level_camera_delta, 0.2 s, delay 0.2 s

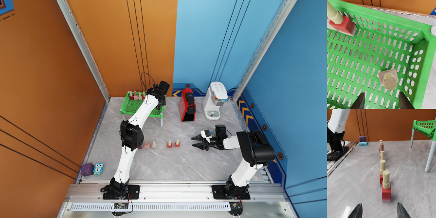R 187 796 388, -100 8 1, 1 3 100, 42. L -54 704 638, -14 83 54, 98 4 19, 41. Camera 892, 0 77 64, 100 1 0

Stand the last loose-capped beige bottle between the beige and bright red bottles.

R500500500500500500499 L508543525494510496499
